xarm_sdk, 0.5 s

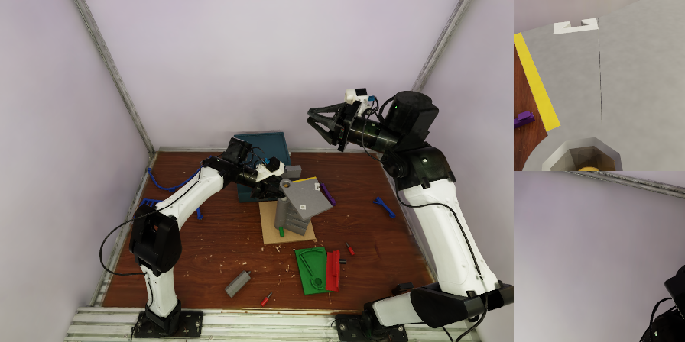R 351 -90 526, 52 85 -5, 15 -15 -98, 20. L 338 -37 255, -12 -93 -35, -99 14 -4, 43. Camera -110 35 874, 64 1 -77, 2 -100 0
right.set_servo_cartesian([350.8, -89.7, 525.6, -93.1, -11.8, -30.7])
right.set_gripper_position(174)
left.set_servo_cartesian([337.8, -36.9, 254.8, -173.2, -69.1, -104.7])
left.set_gripper_position(368)

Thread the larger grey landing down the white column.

right.set_servo_cartesian([350.9, -89.5, 525.5, -93.2, -11.7, -30.6])
right.set_gripper_position(173)
left.set_servo_cartesian([343.5, -33.0, 208.1, -178.0, -66.7, -98.1])
left.set_gripper_position(0)
